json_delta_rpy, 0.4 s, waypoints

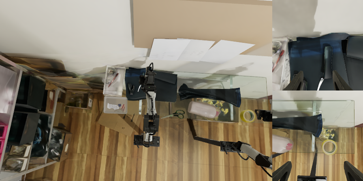R 268 -392 317, 47 2 -88, 2 -100 -1, 94. L 500 412 123, 57 28 -78, 3 -95 -32, 52. Camera 124 442 1499, 19 2 -98, 7 -100 0

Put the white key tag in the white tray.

{"right": {"position": {"x": 0.0, "y": 0.1, "z": 0.1}}, "left": {"position": {"x": -52.9, "y": 51.7, "z": 23.9}, "rotation": {"roll": -7.5, "pitch": 1.5, "yaw": 20.2}, "grip": 0.56}}
